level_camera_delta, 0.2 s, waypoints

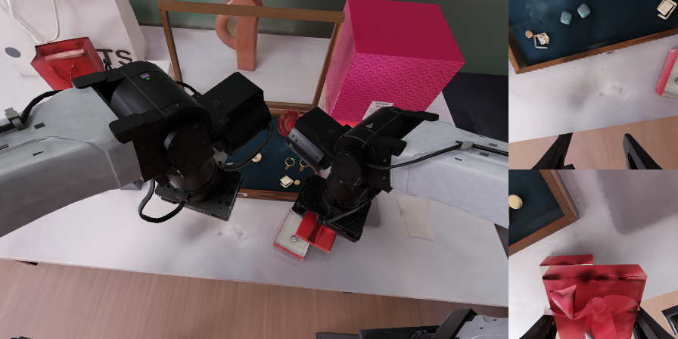R 138 475 170, 0 100 -1, 87 0 -50, 67. L -65 405 182, 0 99 16, 95 5 -30, 56. Camera 553, 2 86 51, 100 -3 0

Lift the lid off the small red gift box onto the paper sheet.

R532496496501495500489 L531512498495502500499
